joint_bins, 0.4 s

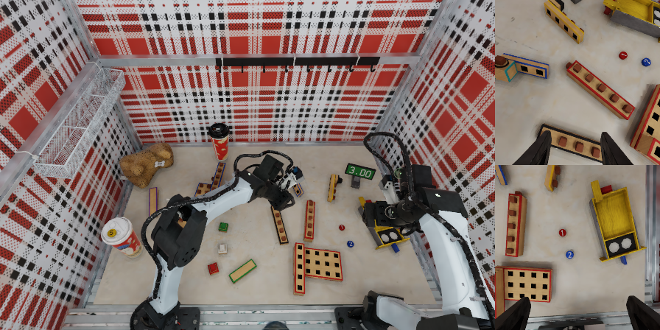R joints -10 65 68 -73 -2 -6, 231 -339 216, 34 -2 -94, -7 -100 0, 92. L joints -41 116 91 -28 20 14, 356 -86 136, 20 -64 -75, -90 -43 12, 46. Camera -122 57 899, 64 0 -77, -1 -100 -1

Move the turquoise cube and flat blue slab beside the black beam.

128 128 128 128 128 128 255 141 167 173 136 147 142 130
